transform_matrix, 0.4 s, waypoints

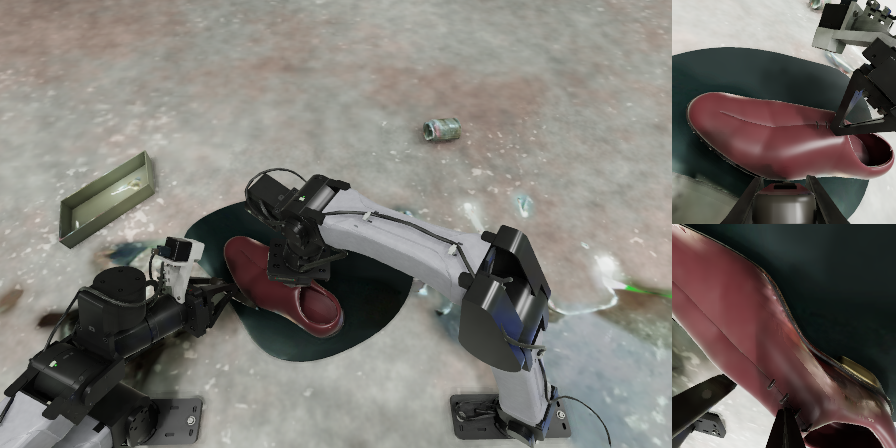R 224 63 89, -9 22 -97, -2 -98 -22, 0. L 202 179 120, 59 -60 -54, -46 -80 39, 31. Camera -4 1 724, 48 -3 -88, -1 -100 2
right matrix: 0.996 -0.023 -0.091 0.224 -0.003 -0.976 0.219 0.063 -0.094 -0.218 -0.971 0.089; gripper: 0.000
left matrix: 0.665 -0.457 0.590 0.202 -0.019 -0.801 -0.599 0.179 0.747 0.387 -0.541 0.120; gripper: 0.031

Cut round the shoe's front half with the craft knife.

right matrix: 0.996 -0.018 -0.092 0.223 0.001 -0.980 0.201 0.060 -0.094 -0.201 -0.975 0.078
left matrix: 0.641 -0.544 0.542 0.210 -0.075 -0.747 -0.660 0.191 0.764 0.382 -0.520 0.123; gripper: 0.000
